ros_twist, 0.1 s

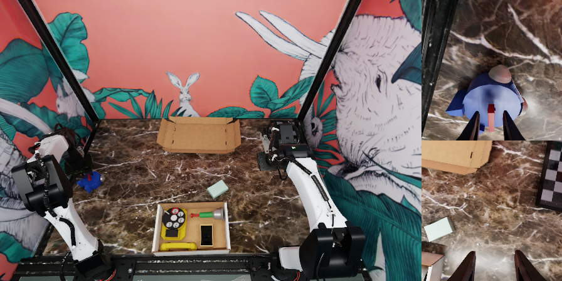R 331 -271 192, 49 8 -87, 17 -98 0, 42. L 356 469 57, 1 1 -100, 46 -89 -1, 29. Camera -126 -58 870, 64 -1 -77, -1 -100 0

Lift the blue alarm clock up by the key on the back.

right_twist: {linear: {x: 0.000, y: 0.000, z: 0.000}, angular: {x: 0.00, y: 0.00, z: 0.00}}
right_gripper: {position: 0.042}
left_twist: {linear: {x: 0.000, y: 0.000, z: 0.000}, angular: {x: 0.00, y: 0.00, z: 0.00}}
left_gripper: {position: 0.029}
